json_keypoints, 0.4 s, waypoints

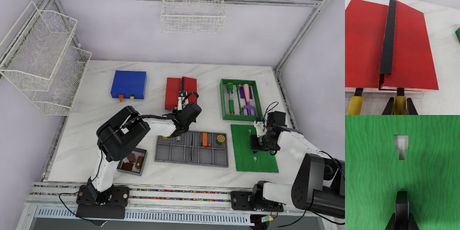R 237 -340 22, 24 0 -97, 0 -100 0, 12. L 399 -20 59, 81 -12 -57, -2 -98 19, 13. Camera -110 45 853, 51 0 -86, 3 -100 2
{"right": {"points": [208.5, -339.7, 138.0, 237.4, -323.6, 21.5, 237.4, -355.5, 21.5]}, "left": {"points": [301.5, -4.9, 127.0, 398.9, -35.9, 62.0, 399.5, -3.8, 55.7]}}

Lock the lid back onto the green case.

{"right": {"points": [208.5, -339.7, 138.1, 237.4, -329.5, 21.6, 237.4, -349.5, 21.6]}, "left": {"points": [302.1, -4.2, 117.9, 400.3, -26.2, 51.8, 400.5, -6.4, 48.6]}}
